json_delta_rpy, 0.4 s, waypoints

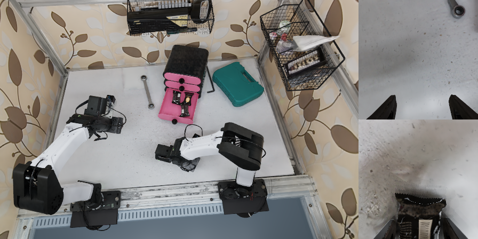R 146 -90 14, 29 -19 -94, -57 -82 -1, 54. L 295 226 128, 46 -13 -88, -27 -96 0, 64. Camera -193 -37 969, 50 -3 -87, -8 -100 -1

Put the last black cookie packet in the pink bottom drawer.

{"right": {"position": {"x": -2.9, "y": -1.8, "z": -1.5}, "rotation": {"roll": -0.2, "pitch": 0.4, "yaw": -1.0}, "grip": 0.51}, "left": {"position": {"x": -0.8, "y": 0.5, "z": -0.4}, "rotation": {"roll": 0.0, "pitch": 0.1, "yaw": 0.0}}}
